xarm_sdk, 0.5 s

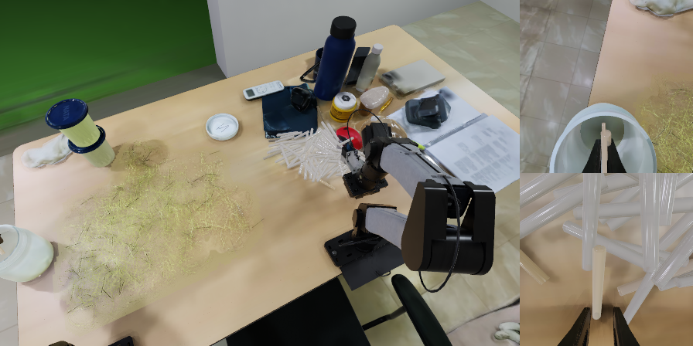R 126 -412 16, 11 -3 -99, -12 -99 2, 23. L 326 454 144, 55 12 -83, 23 -97 1, 7. Camera -107 -8 742, 48 -21 -85, -42 -91 -1
right.set_servo_cartesian([125.8, -412.5, 15.8, 178.9, -6.3, -6.6])
right.set_gripper_position(212)
left.set_servo_cartesian([326.5, 454.5, 144.2, 179.1, -33.9, 13.8])
left.set_gripper_position(65)

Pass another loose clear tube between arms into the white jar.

right.set_servo_cartesian([129.3, -410.2, 14.6, 180.0, -7.0, -6.2])
right.set_gripper_position(188)
left.set_servo_cartesian([326.3, 454.4, 144.1, 179.1, -33.9, 13.8])
left.set_gripper_position(2)
